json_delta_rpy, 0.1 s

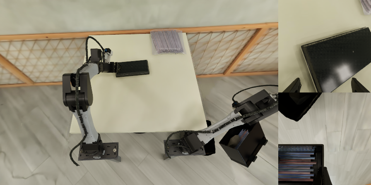R 155 -674 -72, -14 -13 -98, 64 -77 1, 2. L 513 145 65, 51 -48 -71, -32 -88 36, 78. Camera -102 -1 859, 47 0 -89, -4 -100 -2

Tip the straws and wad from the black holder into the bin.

{"right": {"grip": 0.00}, "left": {"grip": 0.83}}
